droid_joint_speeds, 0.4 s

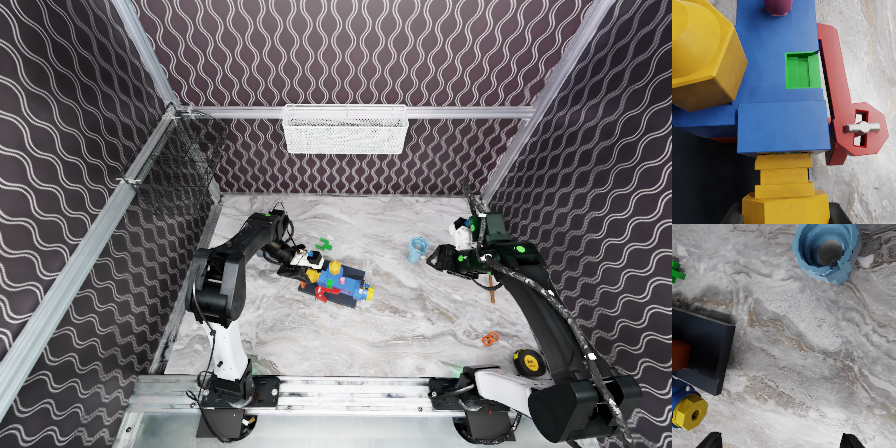R joints 5 71 69 -61 -16 17, 284 -230 220, 42 32 -85, -6 -92 -38, 55. L joints -10 111 81 -66 42 100, 307 135 106, -20 -62 -76, -95 31 0, 36. Camera -104 45 890, 62 1 -79, 1 -100 0

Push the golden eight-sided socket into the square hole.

[0.00, 0.00, 0.00, 0.00, 0.00, 0.00, 0.40, -0.10, -0.07, -0.06, 0.13, -0.06, -0.14, 1.00]
